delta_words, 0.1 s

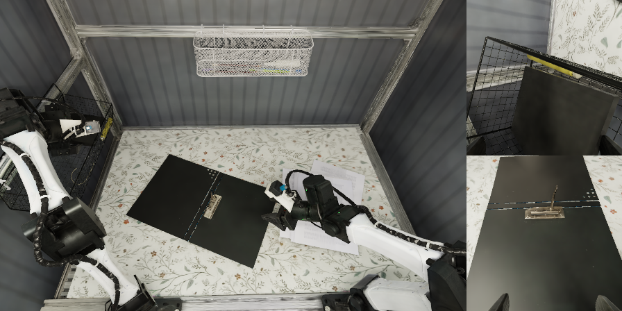R 116 738 382, -75 55 35, 43 0 90, 68. L -465 549 542, 5 66 75, 10 74 -67, 93. Camera 880, 0 78 63, 100 0 0

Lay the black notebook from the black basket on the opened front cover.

R right 0 tipaway 0 open 1 L right 27 up 18 away 28 tipaway 5 cw 4 close 1
